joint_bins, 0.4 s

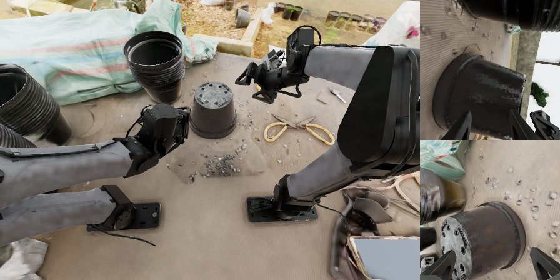R joints -6 88 61 -32 -36 18, 373 -165 142, 47 56 -69, -7 -75 -65, 92. L joints -43 67 19 22 -20 -99, 287 49 109, 86 -32 -41, 38 -16 91, 45. Camera -85 -7 555, 52 -4 -85, -5 -100 1

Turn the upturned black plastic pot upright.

129 133 123 141 123 135 255 117 145 123 155 113 114 122
